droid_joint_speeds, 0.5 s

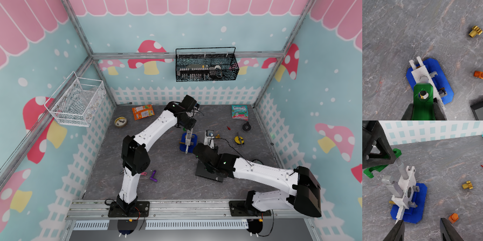R joints 60 75 52 -21 47 43, 273 -75 193, 87 6 -48, 1 -99 -11, 42. L joints -38 118 119 -61 -1 1, 401 -5 190, 39 -28 -88, -62 -78 -3, 20. Camera -125 46 876, 63 -1 -78, -1 -100 0

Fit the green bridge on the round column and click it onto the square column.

[0.00, 0.00, 0.00, 0.00, 0.00, 0.00, 0.55, 0.00, -0.01, -0.03, 0.02, 0.00, 0.00, 0.93]
